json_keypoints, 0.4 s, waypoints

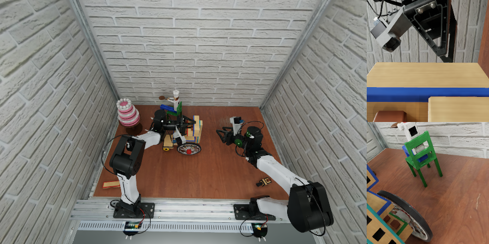R 366 -147 210, 72 64 -26, 57 -76 -30, 53. L 372 9 235, -2 -100 2, 1 -2 -100, 63. Camera -115 67 889, 62 0 -79, 1 -100 1
{"right": {"points": [279.7, -224.8, 240.7, 345.3, -119.7, 221.0, 387.1, -175.1, 198.9]}, "left": {"points": [373.5, 129.3, 232.9, 371.9, 8.5, 193.6, 371.2, 10.1, 276.7]}}

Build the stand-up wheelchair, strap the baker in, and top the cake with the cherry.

{"right": {"points": [260.7, -224.9, 211.5, 345.2, -145.5, 163.6, 360.7, -211.9, 136.8]}, "left": {"points": [372.9, 129.3, 232.9, 371.9, 8.9, 213.6, 371.5, 9.7, 256.7]}}
